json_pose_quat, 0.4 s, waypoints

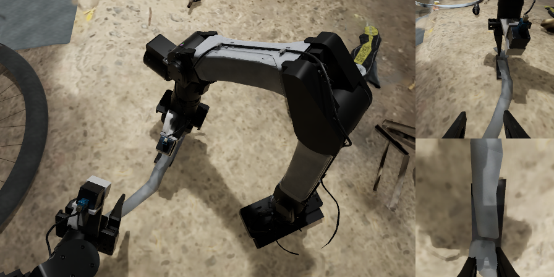R 257 -147 41, -15 14 -98, 70 71 0, 23. L 146 38 118, 66 -60 -45, -67 -74 -1, 44. Camera 2 4 715, 29 -29 -91, -39 -90 16
{"right": {"position": [0.257, -0.147, 0.041], "rotation": [0.098, -0.376, -0.921, -0.038], "gripper": 0.023}, "left": {"position": [0.146, 0.038, 0.118], "rotation": [0.186, 0.793, -0.309, 0.491], "gripper": 0.044}}

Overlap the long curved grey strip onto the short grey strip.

{"right": {"position": [0.250, -0.140, 0.040], "rotation": [0.075, -0.375, -0.924, -0.026], "gripper": 0.018}, "left": {"gripper": 0.045}}
